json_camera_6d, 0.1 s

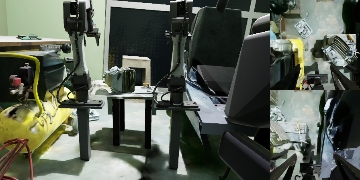R 240 -262 1207, -3 77 64, 100 0 4, 93. L -261 -273 1247, 5 79 62, 100 0 -8, 75. Camera 328, 0 -97 -25
{"right": {"position": [0.240, -0.262, 1.207], "rotation": [-0.033, -0.637, 0.770, 0.999, 0.000, 0.043], "gripper": 0.093}, "left": {"position": [-0.261, -0.273, 1.247], "rotation": [0.067, -0.619, 0.782, 0.997, 0.005, -0.082], "gripper": 0.075}}

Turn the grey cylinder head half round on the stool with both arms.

{"right": {"position": [0.205, -0.256, 1.207], "rotation": [-0.156, -0.665, 0.731, 0.980, -0.011, 0.200], "gripper": 0.093}, "left": {"position": [-0.246, -0.261, 1.263], "rotation": [-0.002, -0.593, 0.805, 1.000, -0.022, -0.014], "gripper": 0.074}}
